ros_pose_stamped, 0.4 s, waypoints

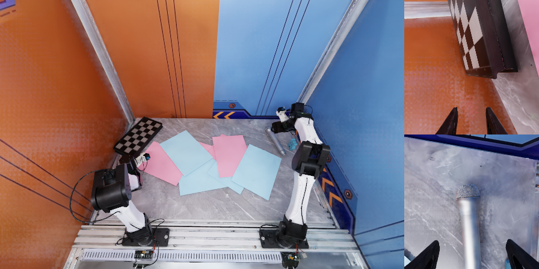R 578 -413 107, 53 7 -85, 18 -98 2, 77. L 366 489 75, 74 57 -35, -33 -15 -93, 33. Camera -140 54 873, 65 1 -76, 1 -100 0
right_pose: {position: {x: 0.5775, y: -0.4132, z: 0.1072}, orientation: {x: -0.957, y: -0.089, z: -0.276, w: 0.013}}
right_gripper: {position: 0.0773}
left_pose: {position: {x: 0.3660, y: 0.4889, z: 0.0749}, orientation: {x: -0.722, y: 0.393, z: -0.230, w: 0.521}}
left_gripper: {position: 0.0335}

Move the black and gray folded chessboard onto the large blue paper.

right_pose: {position: {x: 0.5778, y: -0.4093, z: 0.0852}, orientation: {x: -0.959, y: -0.094, z: -0.266, w: 0.026}}
right_gripper: {position: 0.0763}
left_pose: {position: {x: 0.3754, y: 0.4989, z: 0.0763}, orientation: {x: -0.715, y: 0.382, z: -0.237, w: 0.535}}
left_gripper: {position: 0.0322}
